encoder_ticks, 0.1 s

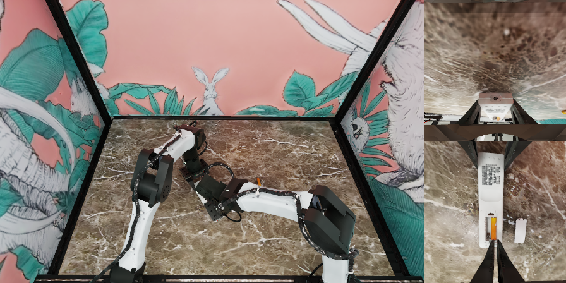R joints 59 112 80 -42 12 24, 251 39 56, 31 12 -94, 53 -85 7, 6. L joints -24 139 114 -80 16 -50, 365 116 17, -33 -18 -93, 52 -85 -2, 48. Camera -109 61 881, 63 0 -78, 1 -100 0
2723,3321,2960,1567,2188,2325,6,1771,3631,3350,1140,2235,1478,48

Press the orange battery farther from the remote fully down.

2721,3328,2963,1563,2190,2323,4,1769,3630,3335,1162,2219,1474,30
